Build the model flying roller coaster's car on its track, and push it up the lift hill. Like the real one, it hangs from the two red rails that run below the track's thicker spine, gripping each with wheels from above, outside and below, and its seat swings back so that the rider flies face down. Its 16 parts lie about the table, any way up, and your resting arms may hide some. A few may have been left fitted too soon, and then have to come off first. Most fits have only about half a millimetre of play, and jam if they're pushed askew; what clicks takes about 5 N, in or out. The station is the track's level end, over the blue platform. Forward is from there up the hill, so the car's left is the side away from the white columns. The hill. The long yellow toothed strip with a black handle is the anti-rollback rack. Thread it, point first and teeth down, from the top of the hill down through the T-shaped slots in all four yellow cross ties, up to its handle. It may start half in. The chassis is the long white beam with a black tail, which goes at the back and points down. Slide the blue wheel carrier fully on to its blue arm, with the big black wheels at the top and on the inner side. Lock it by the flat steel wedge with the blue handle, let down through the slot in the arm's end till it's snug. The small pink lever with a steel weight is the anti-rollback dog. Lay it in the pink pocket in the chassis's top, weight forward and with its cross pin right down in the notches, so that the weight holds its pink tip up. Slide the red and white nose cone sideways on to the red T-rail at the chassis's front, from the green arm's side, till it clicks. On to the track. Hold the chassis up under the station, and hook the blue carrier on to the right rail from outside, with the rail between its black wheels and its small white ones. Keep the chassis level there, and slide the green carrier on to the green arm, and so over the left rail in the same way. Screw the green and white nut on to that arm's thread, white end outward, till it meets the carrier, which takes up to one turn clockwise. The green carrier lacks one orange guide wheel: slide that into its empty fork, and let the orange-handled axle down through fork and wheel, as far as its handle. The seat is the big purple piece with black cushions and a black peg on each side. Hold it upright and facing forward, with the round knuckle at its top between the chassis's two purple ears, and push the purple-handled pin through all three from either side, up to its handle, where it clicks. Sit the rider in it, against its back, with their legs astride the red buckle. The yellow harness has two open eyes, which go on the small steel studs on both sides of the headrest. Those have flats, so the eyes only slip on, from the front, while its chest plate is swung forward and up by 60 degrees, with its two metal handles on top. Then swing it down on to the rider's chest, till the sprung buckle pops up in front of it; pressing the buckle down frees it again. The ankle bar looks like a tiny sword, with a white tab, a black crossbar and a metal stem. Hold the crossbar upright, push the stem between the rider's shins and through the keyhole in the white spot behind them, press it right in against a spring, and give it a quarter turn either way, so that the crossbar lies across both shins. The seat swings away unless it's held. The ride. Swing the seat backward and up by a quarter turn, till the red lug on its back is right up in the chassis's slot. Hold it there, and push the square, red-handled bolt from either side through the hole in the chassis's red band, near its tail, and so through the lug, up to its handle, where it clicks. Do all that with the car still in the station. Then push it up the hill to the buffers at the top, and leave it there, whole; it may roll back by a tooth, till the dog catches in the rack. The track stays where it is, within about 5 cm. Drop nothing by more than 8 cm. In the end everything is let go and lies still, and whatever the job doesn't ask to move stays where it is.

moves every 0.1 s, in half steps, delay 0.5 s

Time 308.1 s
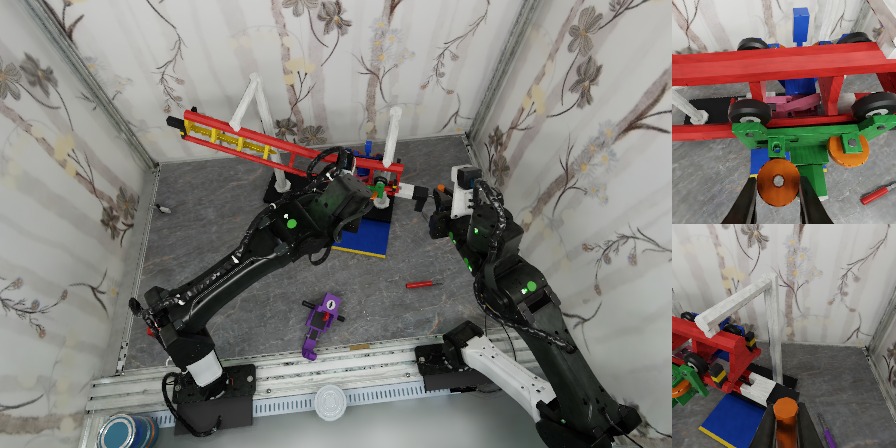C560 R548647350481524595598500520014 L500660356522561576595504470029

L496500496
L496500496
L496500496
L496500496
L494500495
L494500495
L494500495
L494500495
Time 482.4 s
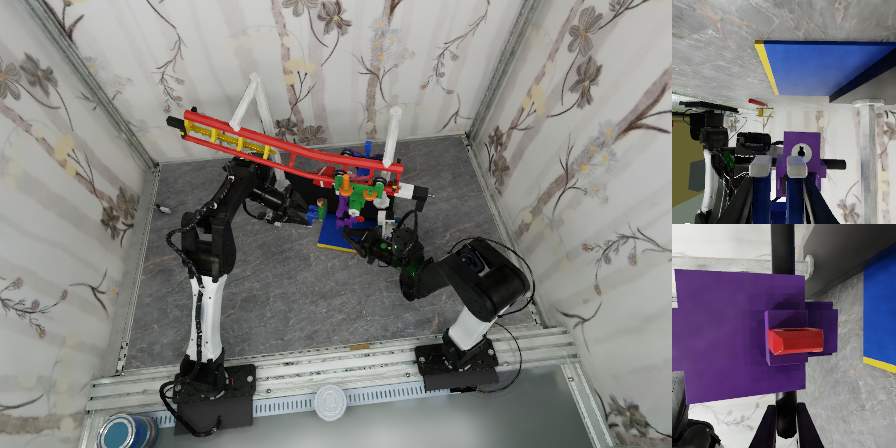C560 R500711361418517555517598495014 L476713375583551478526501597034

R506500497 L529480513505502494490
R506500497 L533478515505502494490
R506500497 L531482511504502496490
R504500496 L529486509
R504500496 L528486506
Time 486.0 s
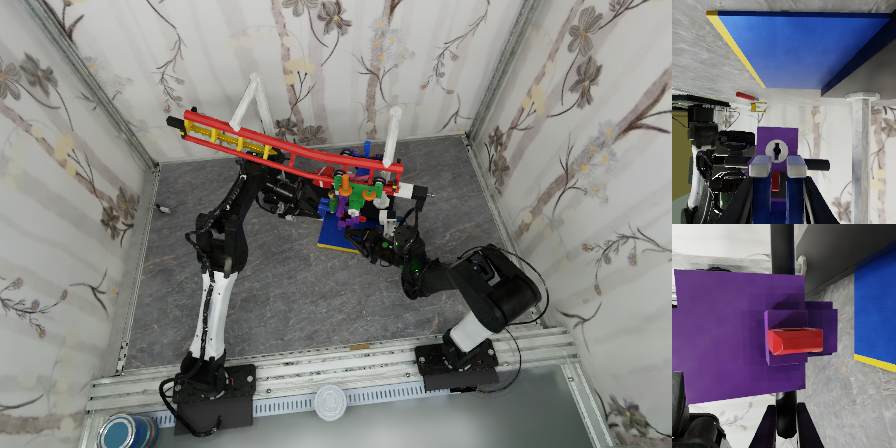C560 R502710361419522555522597493014 L484713380584548477526502597034

L518474498510500499490
L518472496510500499490
L523466494510500499490
L529462494512502497490
L531462493512502497490
L535464491512502497490
L500500500500500500490
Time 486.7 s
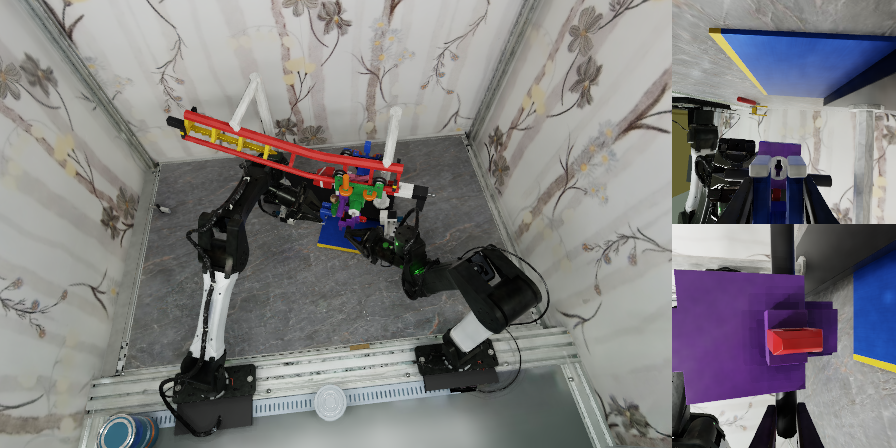C560 R502710361419522555522597494014 L485717379584548475525505597034

hold
hold
hold
hold
hold
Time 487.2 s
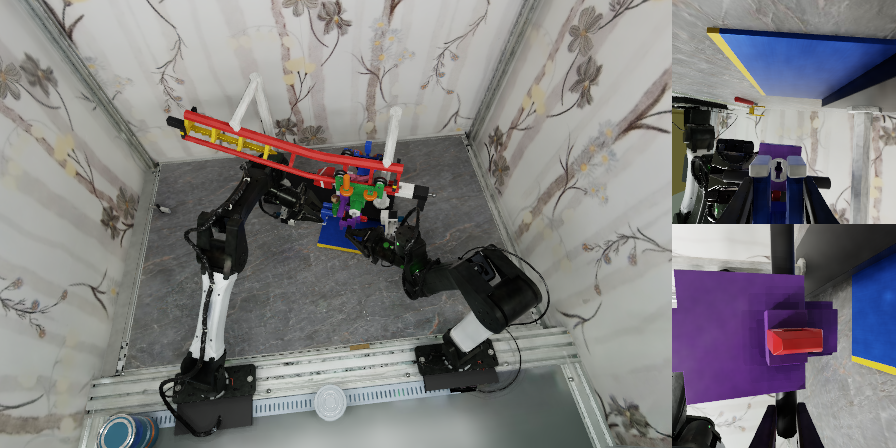C560 R503711361420522555523597494014 L486717379584548477524505597034

L502494500
L502490500504500498490
L502486500506502499490
L502482500508502499490
L502478500510502499490
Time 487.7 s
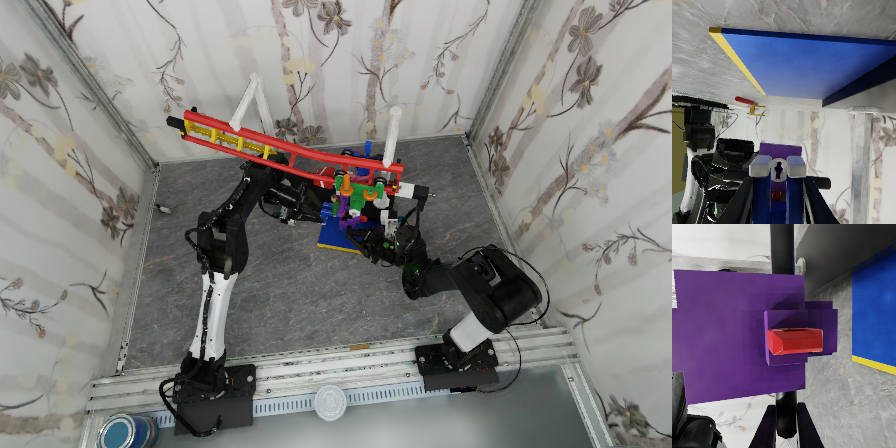C560 R503711361420522555522597494014 L486717379584548476524506597034

L502472500510502499490
L502470500512502497490
L502466500512504497490
L502462500514504497490
L502458500514504497490
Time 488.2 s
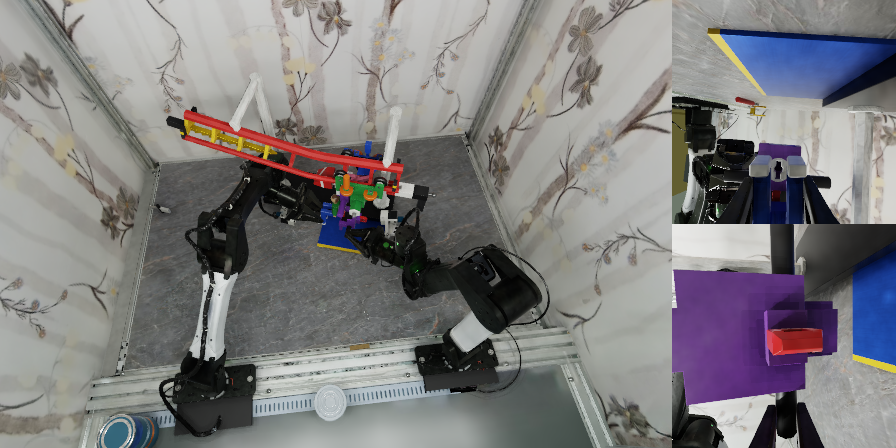C560 R503711361419522555522597493014 L486717379584548476525505597034

L500464498512502499490
L500466498510502499490
L500468498508502499490
L500468498508502499490
L502470498508500499490
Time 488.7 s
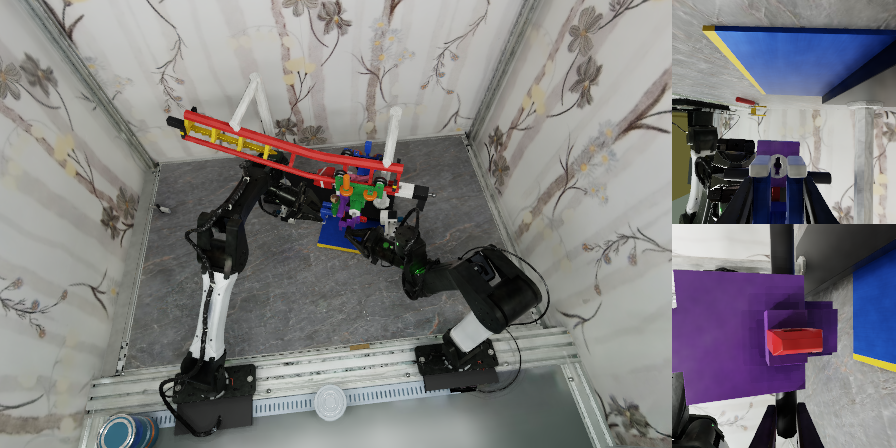C560 R502710361419522555522597493014 L486716379584549477526501597034

L502474498508500499490
L500476498506500501490
L500476498506500501490
L500476498506500499490
L500476498506500501490
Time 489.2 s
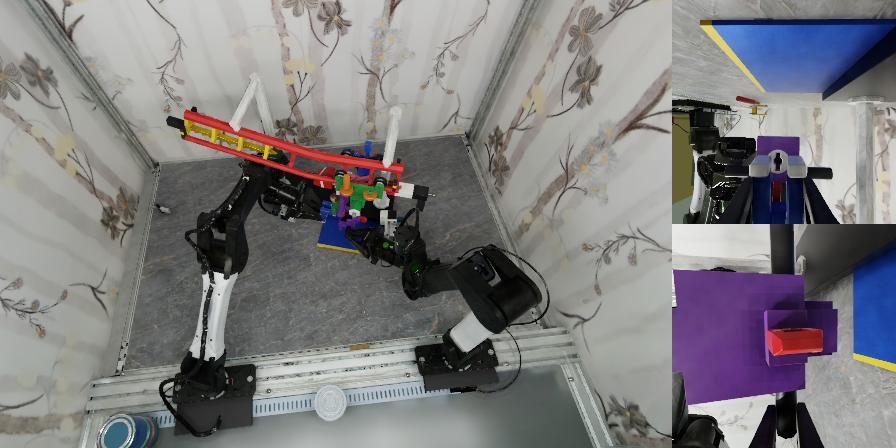C560 R502710361419522555522597493014 L486715379584549476527500596034

L500476498508500501490
L500476498506500501490
L500476498506500501490
L500476498506500501490
L500476498508500499490
L500476498506500501490
L500476498506500501490
L500476500506500501490
L500476500506500501490
L500476500506500499490
L500476500508500499490
L500478500508500499490
L500478500506500501490
L500478500506500501490
L500478500508500499490
L500478500508500499490
L500478500508500499490
L500478500506500501490
L500478500506500501490
L500480500506500501490
L498480502506500501490
L496480502506498501490
L496480502506498501490
L498476502506498501490
L500476502
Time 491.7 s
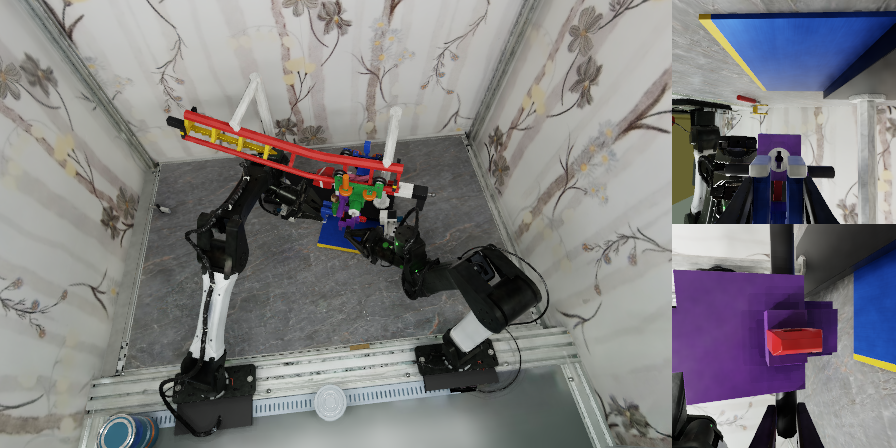C560 R502711361419522555522597493014 L486715379584548476527500596034

L500476500
L502474498
L506476499
L508478499
L510484499
L510488499
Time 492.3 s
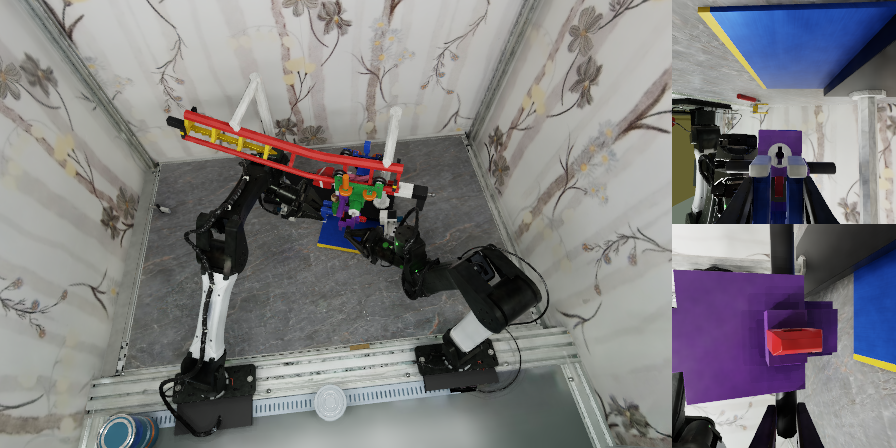C560 R502711361419522555522597493014 L486713379584548477528499596034

L510488499
L512486499
L512486499
L514486499
L514486501
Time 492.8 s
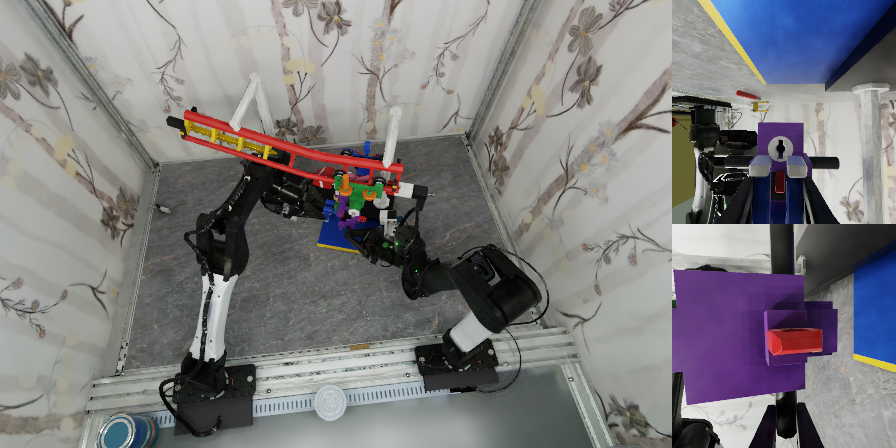C560 R502710361419522555522597493014 L488712378584549476528498596034

L514486501
L514488503
L514488503
L508488505
L502488504
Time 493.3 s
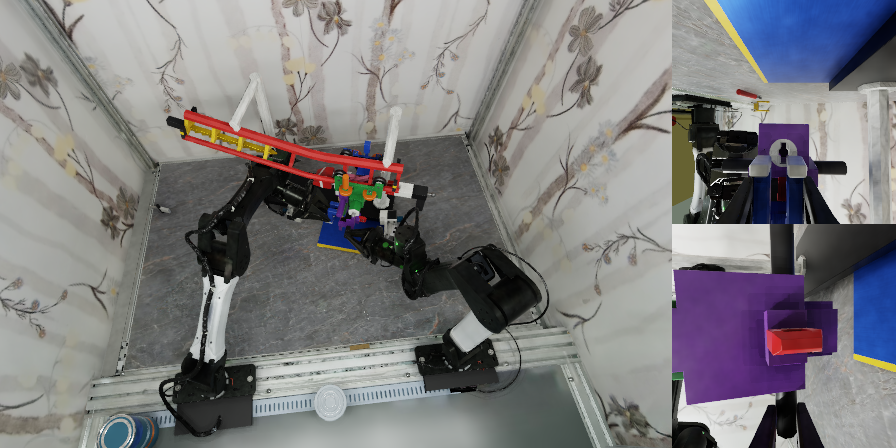C560 R502710361419522555522597493014 L491712376584548476528499596034

L498486504
L498486504
L497486506
L498488504
L498488504
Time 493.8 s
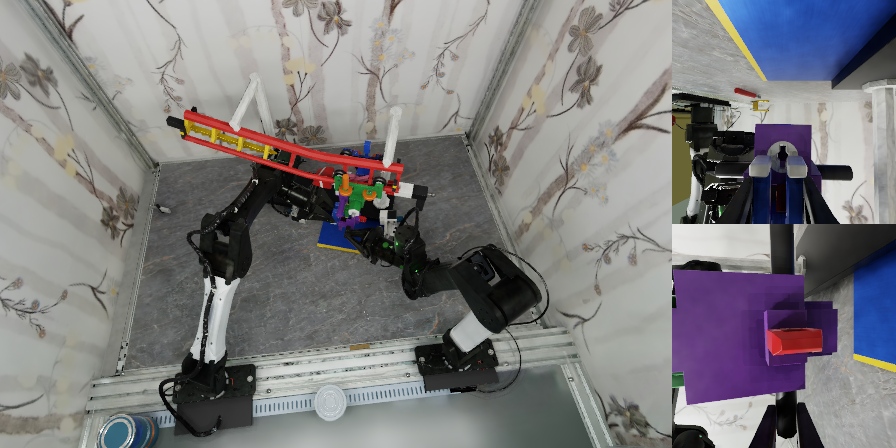C560 R502710361419522555522597493014 L494712376584548476528499596034

L498488504
L498488504
L496488504
L496488504
L498488504
L498488504
L498488504
L498488504
L498488504
L496488504
L498488504
L498488504
L498488504
L498488504
L498488504
L498488504
L496488504
L496488504
L496492504
L498492504
L498492504
L498496504
L498500504
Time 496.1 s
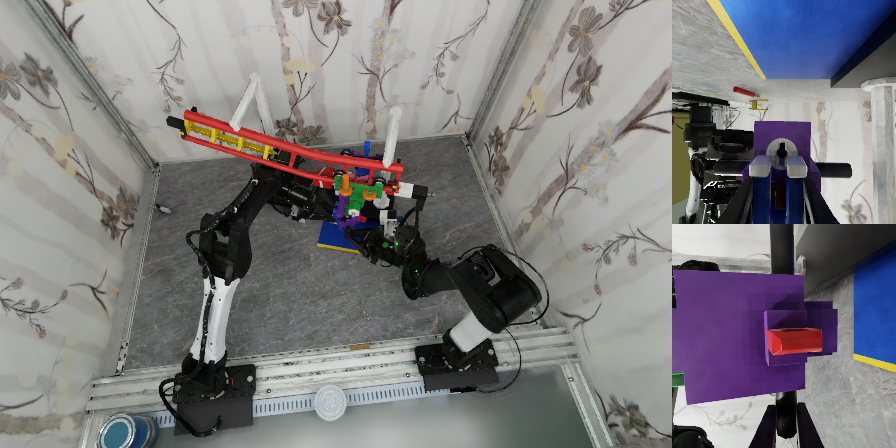C560 R502710361419522555522597494014 L495711376584548476527499596034

L498502504502496500490
L500506504
L499506506
L499502508
L499504506
L500508504
L500512504
L500512504
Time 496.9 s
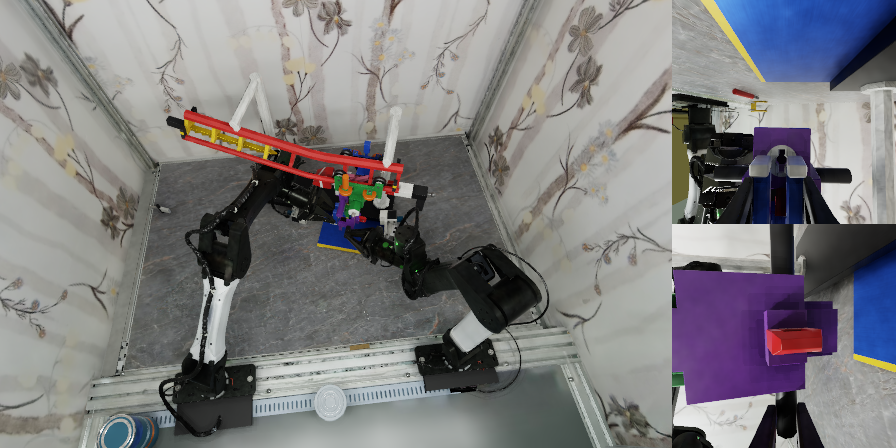C560 R502710361419522555522597494014 L495713376585548477527500596034

L499510506
L500512504
L500516504
L500518504
L500518504
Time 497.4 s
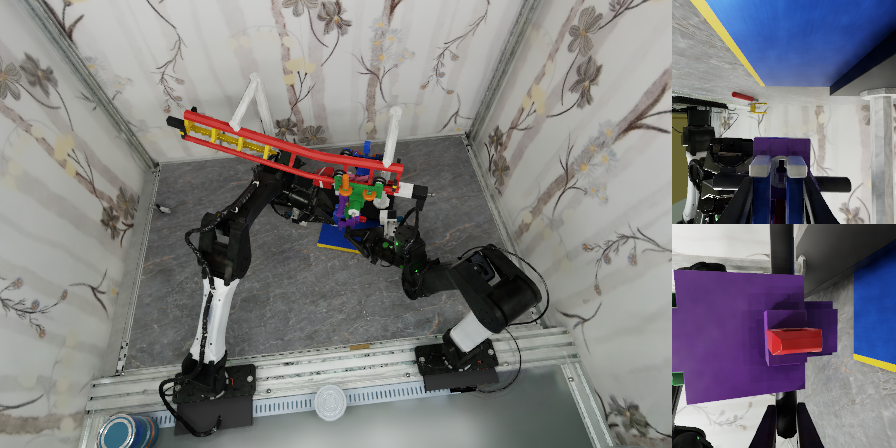C560 R502710361419522555522597494014 L495715376585548477526499596034

L500522502
L500518502
L500514502
L500508502
L498508502
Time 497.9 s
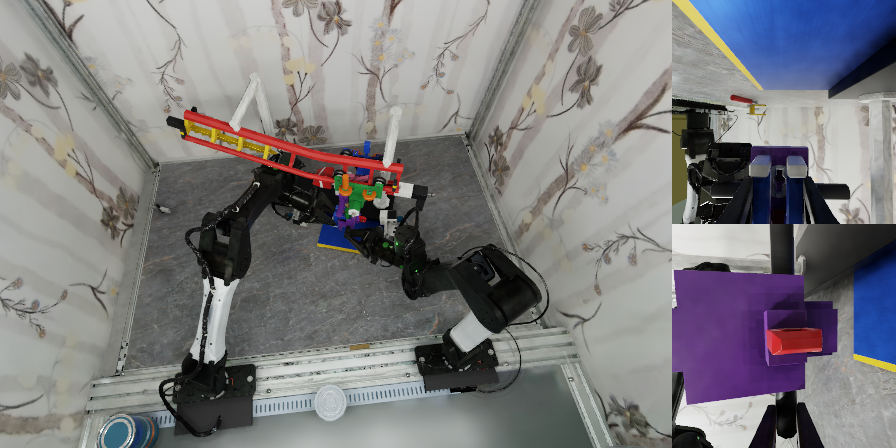C560 R502710361419522555522597494014 L495717376585548478526499596034

L498508502
L498508502
L498508502
L498508502
L498508502
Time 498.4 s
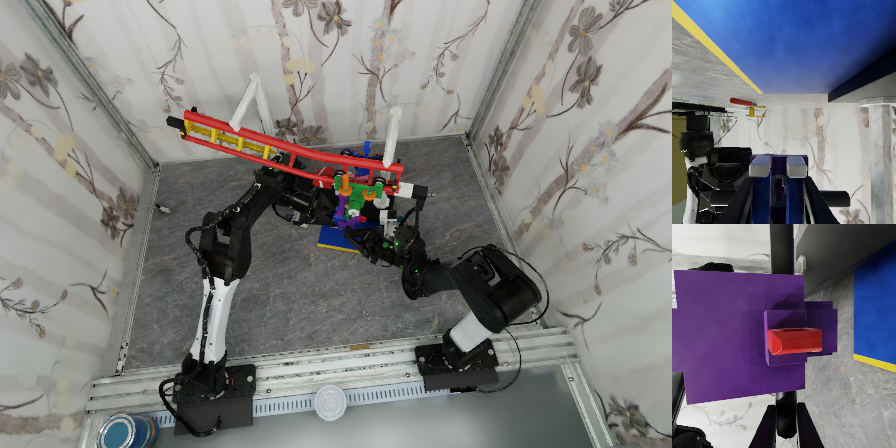C560 R502710361419522555522597494014 L495718376585548478526498597034

L498508502
L498508502
L498508502
L498506502
L498506502
L498504502
L498504502
L498504502
L498504502
L498504502
L498504502
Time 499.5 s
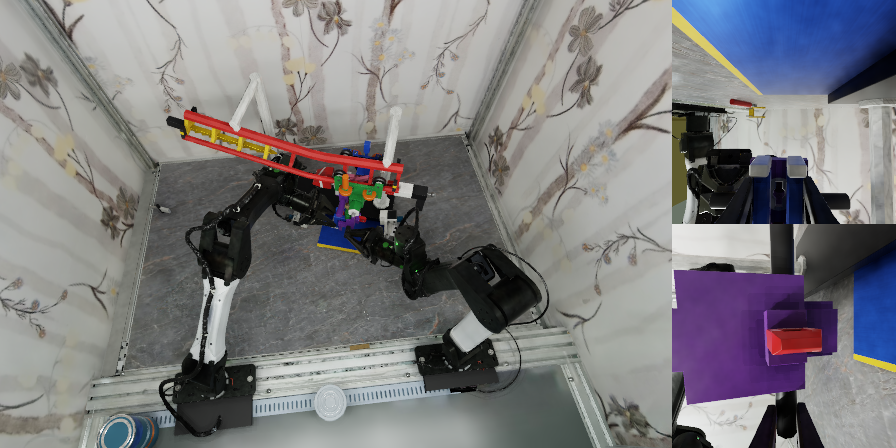C560 R502710361419522555522597494014 L495719376585548478526498597034

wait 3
L502500500
L504500500
L504502500
L506502499
L508502499
L508502497
L508502497
L506502497
L506502499
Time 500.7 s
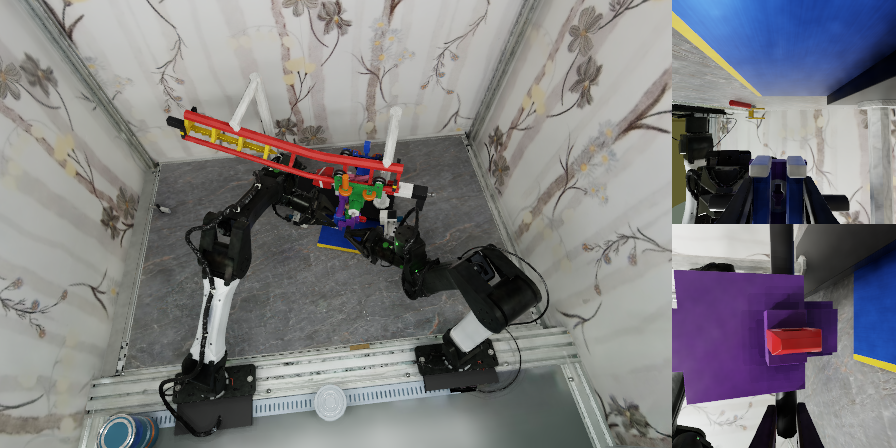C560 R502710361419522555522597493014 L495719376585548478526498597034

L504502498
L504502498
L504502498
L504502498
L504502498
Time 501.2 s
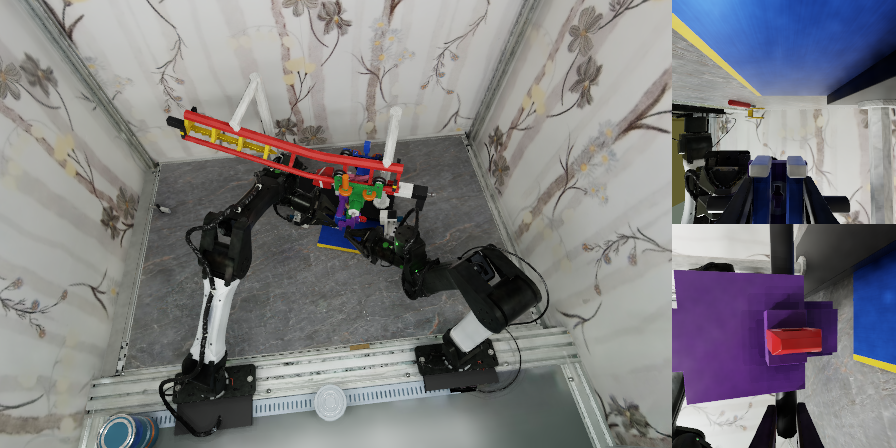C560 R502711361419522555522597493014 L496719376585548478526498597034

L504502498
L504502498
L504502498
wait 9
L500502498500500502519
L500502498500500502519
L500500498500500500514
L492494505
L483492511
L481490512
L481490512
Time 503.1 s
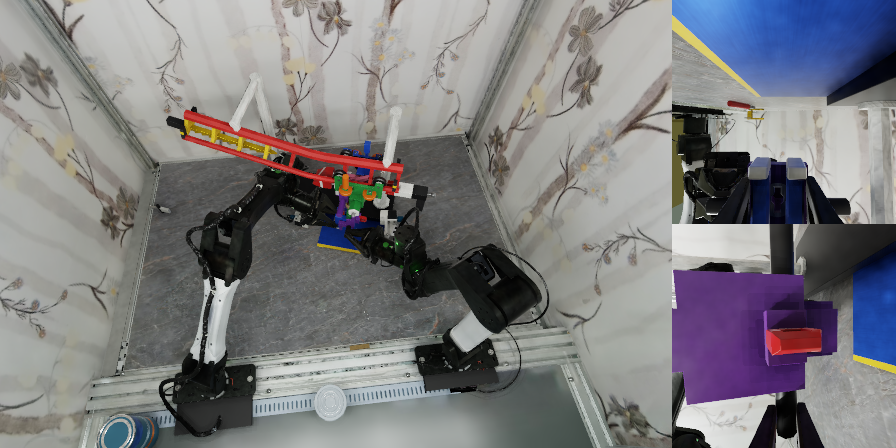C560 R502711361419522555522597494014 L497720375584550478526498596051

L481490512
L473484514
L465480515
L458478516
L454474518
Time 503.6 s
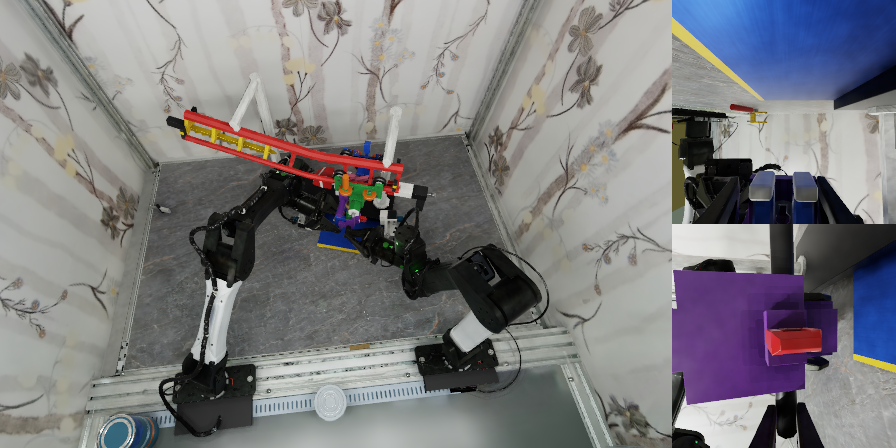C560 R502710361419522555522597493014 L499721374583550477527498596051

L450470520
L450472520
L456474518
L460476517
L461480515
L459484514498496496500
L463490515496496496500
L469490513496496496500
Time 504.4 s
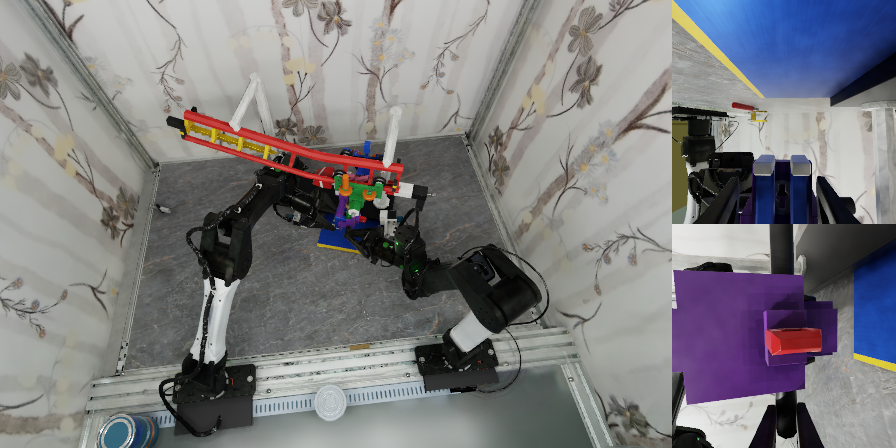C560 R502710361419522554522597493014 L495718376583551478527498596051

L473490514499498494500
L475492514499498494500
L475494514499498494500
L477496514496496496500
L477498514496496496500
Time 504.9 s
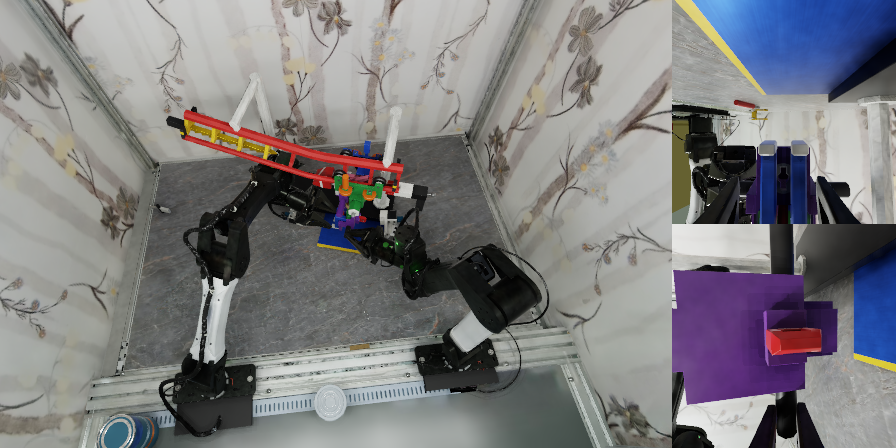C560 R502710361419522554522597493014 L492716376583551478527498596051

L475498514496496496500
L477498514496496496500
L477498514496496496500
L477498516496496496500
L475498516496496496500
